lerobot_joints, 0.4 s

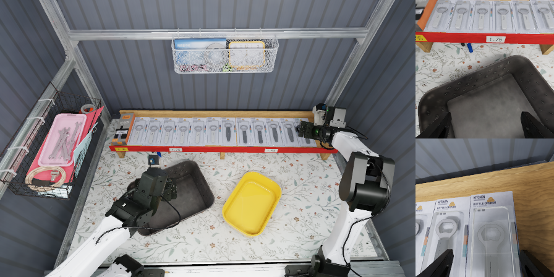R joints -13 117 88 -17 -16 1, 546 -389 124, 71 11 -69, -5 -98 -21, 76. L joints -30 55 41 -31 -24 -18, 280 217 180, 76 0 -65, -1 -100 0, 83. Camera -107 54 902, 62 -1 -78, -2 -100 -1
{"right_j1.pos": -13.3, "right_j2.pos": 117.4, "right_j3.pos": 88.2, "right_j4.pos": -16.7, "right_j5.pos": -15.8, "right_j6.pos": 0.7, "right_grip.pos": 82, "left_j1.pos": -29.7, "left_j2.pos": 54.6, "left_j3.pos": 40.9, "left_j4.pos": -30.7, "left_j5.pos": -23.5, "left_j6.pos": -18.5, "left_grip.pos": 89}

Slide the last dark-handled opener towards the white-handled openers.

{"right_j1.pos": -12.9, "right_j2.pos": 117.4, "right_j3.pos": 88.0, "right_j4.pos": -16.3, "right_j5.pos": -15.8, "right_j6.pos": 0.7, "right_grip.pos": 81, "left_j1.pos": -29.7, "left_j2.pos": 54.6, "left_j3.pos": 40.9, "left_j4.pos": -30.7, "left_j5.pos": -23.5, "left_j6.pos": -18.5, "left_grip.pos": 90}
